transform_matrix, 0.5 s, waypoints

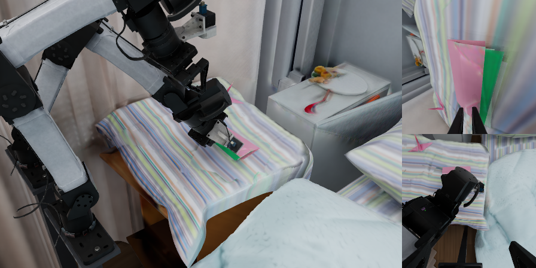R 270 -183 310, 46 1 -89, 1 -100 -1, 95. L 437 -117 46, 67 5 -74, -75 2 -67, 12. Camera -158 -761 716, 50 62 -61, 78 -63 0
right matrix: 0.886 0.008 0.464 0.270 0.003 -1.000 0.013 -0.183 0.464 -0.010 -0.886 0.310; gripper: 0.095
left matrix: 0.021 -0.745 0.666 0.437 -0.999 0.016 0.049 -0.117 -0.047 -0.666 -0.744 0.046; gripper: 0.012

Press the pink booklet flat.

left matrix: 0.039 -0.713 0.700 0.412 -0.999 -0.021 0.034 -0.121 -0.009 -0.700 -0.714 0.102; gripper: 0.013
